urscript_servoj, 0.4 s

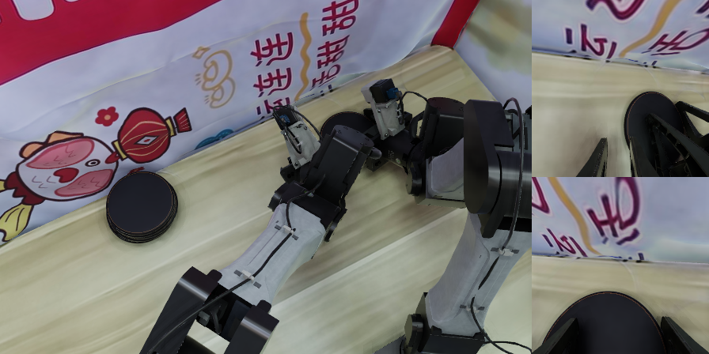R joints -34 113 32 45 -42 -19, 377 -349 16, 87 22 -45, 18 -98 -12, 74. L joints -60 133 94 -6 -22 -53, 352 -249 49, 66 -37 -66, -11 -91 41, 22. Camera 54 5 817, 35 -19 -92, -47 -88 0
servoj([-0.5978, 1.9763, 0.5531, 0.7781, -0.7274, -0.3272]) # right
rq_move(49) # right
servoj([-1.0482, 2.3221, 1.6440, -0.1105, -0.3885, -0.9327]) # left
rq_move(195) # left

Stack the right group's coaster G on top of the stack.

servoj([-0.6430, 1.8207, 0.6659, 0.4035, -0.7769, -0.3542]) # right
rq_move(104) # right
servoj([-1.0497, 2.3371, 1.6551, -0.1119, -0.3779, -0.9325]) # left
